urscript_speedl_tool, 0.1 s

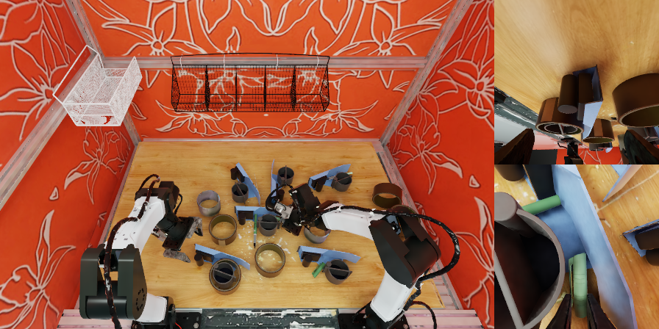R 132 877 459, -40 85 34, 44 -14 89, 16. L -168 801 330, 39 91 -13, 31 0 95, 88. Camera 894, 0 77 64, 100 0 0

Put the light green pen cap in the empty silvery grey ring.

speedl(in_tool([-0.010, -0.006, -0.101, 0.02, -0.02, -0.03]), a=5) # right
rq_move(255) # right
speedl(in_tool([0.000, 0.000, 0.000, 0.00, 0.00, 0.00]), a=5) # left
rq_move(11) # left
